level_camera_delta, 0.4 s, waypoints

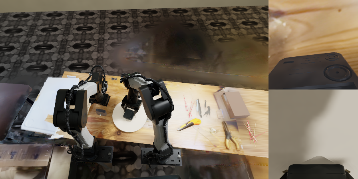R -13 852 358, -13 93 -35, 93 -2 -37, 56. L -190 868 426, 3 99 14, 97 0 -24, 65. Camera 881, 1 86 52, 100 -1 0

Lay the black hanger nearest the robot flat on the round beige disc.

R500503499499500499522 L499501498499500501435
